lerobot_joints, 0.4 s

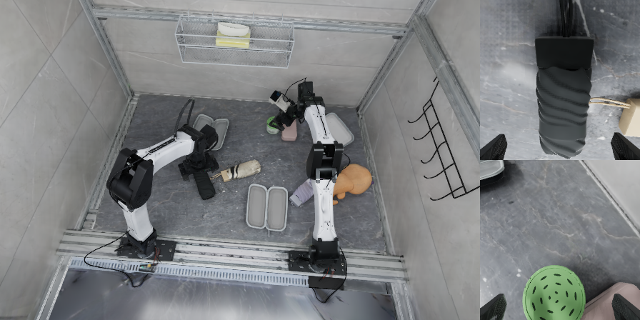R joints 6 151 145 -55 -32 -47, 587 -151 86, 33 57 -75, 87 -49 2, 94. L joints -30 104 77 -65 0 -57, 283 147 67, -3 1 -100, 47 -88 -2, 94. Camera -180 -24 985, 51 2 -86, 7 -100 2
{"right_j1.pos": 6.4, "right_j2.pos": 150.7, "right_j3.pos": 144.6, "right_j4.pos": -54.8, "right_j5.pos": -32.2, "right_j6.pos": -47.2, "right_grip.pos": 100, "left_j1.pos": -30.0, "left_j2.pos": 103.6, "left_j3.pos": 76.7, "left_j4.pos": -65.1, "left_j5.pos": -0.2, "left_j6.pos": -57.0, "left_grip.pos": 100}

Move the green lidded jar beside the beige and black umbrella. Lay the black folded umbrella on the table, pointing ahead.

{"right_j1.pos": 7.5, "right_j2.pos": 151.9, "right_j3.pos": 138.2, "right_j4.pos": -48.7, "right_j5.pos": -30.4, "right_j6.pos": -45.1, "right_grip.pos": 100, "left_j1.pos": -30.6, "left_j2.pos": 106.9, "left_j3.pos": 68.6, "left_j4.pos": -52.8, "left_j5.pos": -0.5, "left_j6.pos": -57.5, "left_grip.pos": 100}
